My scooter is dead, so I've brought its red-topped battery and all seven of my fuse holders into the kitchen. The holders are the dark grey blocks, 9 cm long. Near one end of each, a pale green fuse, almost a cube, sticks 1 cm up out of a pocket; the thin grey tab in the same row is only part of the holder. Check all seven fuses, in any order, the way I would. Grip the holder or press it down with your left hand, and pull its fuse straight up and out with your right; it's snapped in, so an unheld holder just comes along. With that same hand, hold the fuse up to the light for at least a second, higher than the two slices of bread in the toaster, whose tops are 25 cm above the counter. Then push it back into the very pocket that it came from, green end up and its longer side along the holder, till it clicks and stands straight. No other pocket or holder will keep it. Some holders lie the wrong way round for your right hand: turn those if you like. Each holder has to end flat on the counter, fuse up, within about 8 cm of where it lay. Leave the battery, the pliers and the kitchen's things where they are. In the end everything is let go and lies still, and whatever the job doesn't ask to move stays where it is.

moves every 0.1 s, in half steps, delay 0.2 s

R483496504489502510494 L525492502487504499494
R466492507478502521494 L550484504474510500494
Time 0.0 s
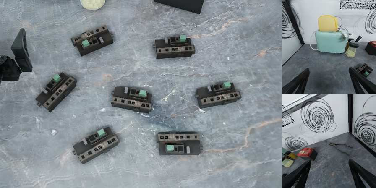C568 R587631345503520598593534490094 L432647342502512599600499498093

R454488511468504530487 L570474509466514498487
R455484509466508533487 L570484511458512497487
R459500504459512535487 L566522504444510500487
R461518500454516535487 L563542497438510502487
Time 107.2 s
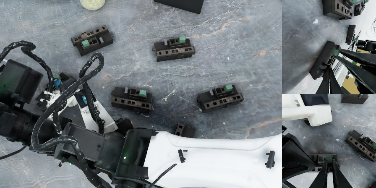C568 R482671295473583548588501548013 L477671286572568488566427483000

R523536486493498486500 L426580455484496552500
R523536486493498486500 L427580457484496552500
R523536486493498486500 L427580457484496552500
R523536486493498486500 L427578457484496552500
R523536486493498486500 L427578457484496552500
R523536486493498486500 L427578457484496552500
R523536486493498486500 L428580456484496552500
R517528490496498489515 L437566464487496545500
R511518494497498492515 L448552473490498537500
R505508498499500497511 L460540481494498530500
R498500499498500499500 L470528489497498523500
R500494500 L476500496499500517500
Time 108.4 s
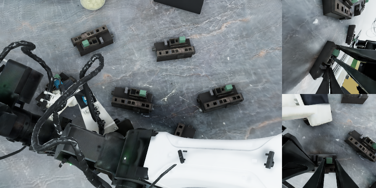C568 R482671295473583548588501548027 L477671286572568488566427483000

R501490498 L481472503502500512500
R499486497 L487454510502500505500
R499446497 L489414515
R499406497 L486384518505502498500
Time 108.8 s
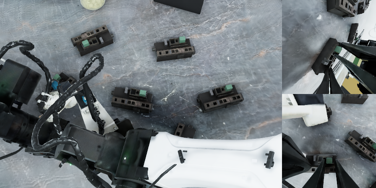C568 R482671295473583548588501548027 L475670285569571487569430485000

R480398522500492500500 L472398529503492499500
R466402544503486503500 L460430537496484500500
R464428554502482501500 L456466536488480503500
R463460560502478496500 L458486543488478502500
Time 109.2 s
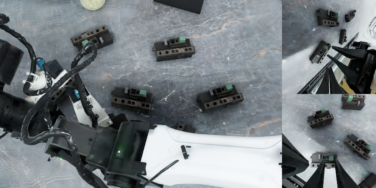C568 R478661298471584547586502551027 L471654292570571494570430486000

R454486561500472496500 L457492553492476499500
R453502554499472493500 L459498559496476498500
R450510555500470496500 L461508564497476497500
R444508554501470498500 L462516567500476496500
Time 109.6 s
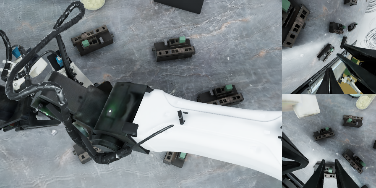C568 R473657307468583544582501557027 L464654297569573498573431502000

R445508552502472501500 L464520567502476496500
R457502540503478503500 L477510558506484496500
R462502532504482506500 L485510550507488494500
R465502526504484506500 L485512546507488494500
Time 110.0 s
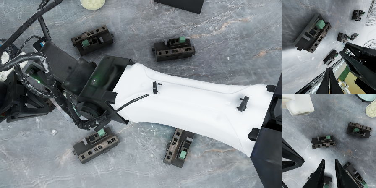C568 R466662316465585539575500566027 L457659304568573503572432515000

R462500527503486508500 L485514546504488495500
R463500525503488508500 L487514540504490495500
R470496524503490508500 L492512534504492495500
R473494523504492506500 L492508529504492495500
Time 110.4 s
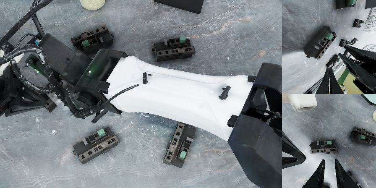C568 R463665319463585536570500572027 L454662309568573507571432520000

R472492520504494506500 L493506527504492495500
R472492520504494506500 L493508525502492494500
R476492520504494506500 L495510522502492494500
R479492519504496506500 L496510520501494494500
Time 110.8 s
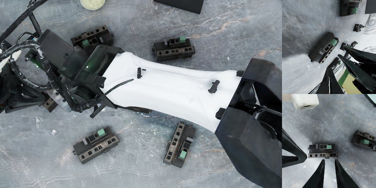C568 R461667321461585535567500574027 L453664312568573510570432522000

R482490516503498508500 L498506514502496494500
R482486512503498508500 L499502513
R483484510504498506500 L500498511
R485486509504500506500 L500498509
